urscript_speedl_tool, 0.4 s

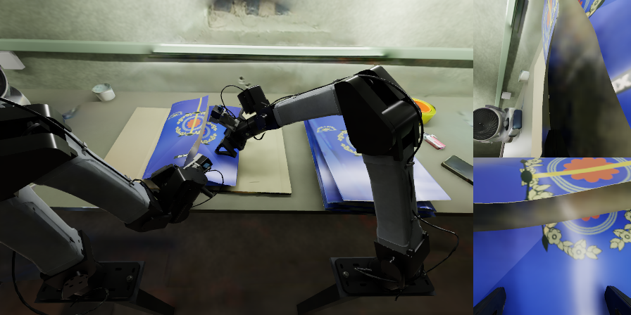R -44 496 509, -70 68 22, 29 -1 96, 92. L -188 472 382, -31 24 92, 41 90 -10, 2. Camera 536, 1 75 66, 100 -1 0

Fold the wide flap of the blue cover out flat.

speedl(in_tool([-0.014, 0.001, 0.014, -0.01, 0.00, 0.00]), a=5) # right
rq_move(0) # right
speedl(in_tool([-0.002, 0.002, 0.001, 0.00, 0.00, 0.00]), a=5) # left
rq_move(255) # left
